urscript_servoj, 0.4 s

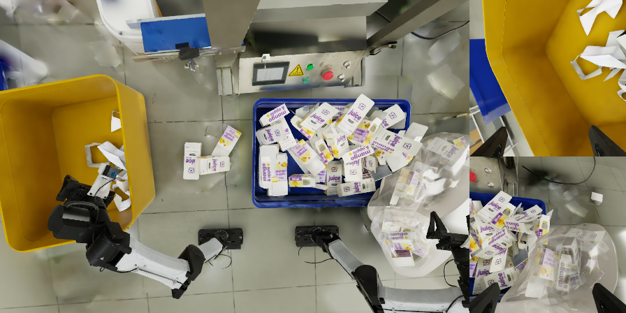R joints -66 89 123 -88 -37 -55, 218 -459 415, 75 -18 -64, -6 -98 20, 95. L joints 50 115 136 -65 0 90, 324 617 348, 46 56 -69, -44 -53 -72, 84. Camera 476 221 1063, -11 -6 -99, 0 -100 6
servoj([-1.1581, 1.5550, 2.1502, -1.5422, -0.6540, -0.9672]) # right
rq_move(0) # right
servoj([0.8782, 1.9994, 2.3673, -1.1301, -0.0048, 1.5702]) # left
rq_move(29) # left

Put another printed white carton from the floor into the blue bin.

servoj([0.8773, 2.0023, 2.3624, -1.1108, -0.0048, 1.5683]) # left
rq_move(28) # left
